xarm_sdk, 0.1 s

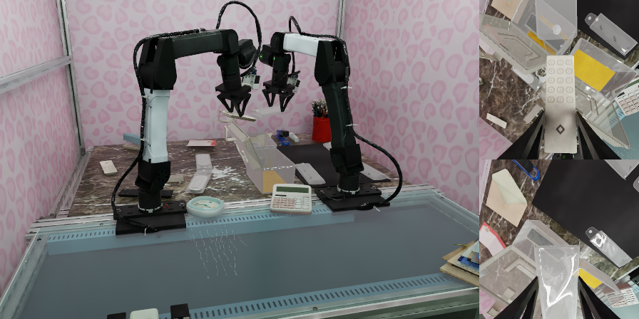R 360 -176 221, 16 2 -99, -80 -58 -14, 53. L 214 10 243, 27 -18 -94, -81 -57 -13, 43. Camera -1050 275 520, 92 -20 -32, -21 -98 0
right.set_servo_cartesian([359.9, -175.6, 221.5, -172.0, -4.4, -54.7])
right.set_gripper_position(497)
left.set_servo_cartesian([213.8, 10.0, 243.3, -172.3, -17.6, -57.2])
left.set_gripper_position(403)

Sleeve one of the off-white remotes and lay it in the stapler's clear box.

right.set_servo_cartesian([359.9, -175.7, 221.4, -172.1, -4.4, -54.7])
right.set_gripper_position(114)
left.set_servo_cartesian([217.0, 12.3, 252.2, -170.8, -18.5, -57.2])
left.set_gripper_position(0)
